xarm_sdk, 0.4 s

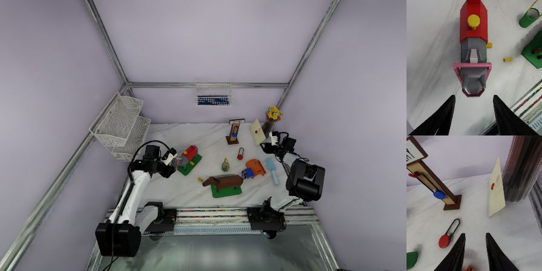R 416 -382 128, 79 29 -55, 17 -95 -26, 32. L 229 246 164, 39 -31 -86, -63 -78 0, 64. Camera -125 63 892, 63 -2 -77, -1 -100 1
right.set_servo_cartesian([415.7, -381.5, 128.1, -154.7, -52.6, -10.6])
right.set_gripper_position(288)
left.set_servo_cartesian([229.5, 246.2, 163.9, 180.0, -30.1, -38.7])
left.set_gripper_position(573)

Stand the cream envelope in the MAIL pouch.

right.set_servo_cartesian([455.0, -418.3, 133.6, -142.8, -53.4, -26.2])
right.set_gripper_position(285)
left.set_servo_cartesian([229.6, 246.2, 164.1, 179.9, -30.1, -38.7])
left.set_gripper_position(577)
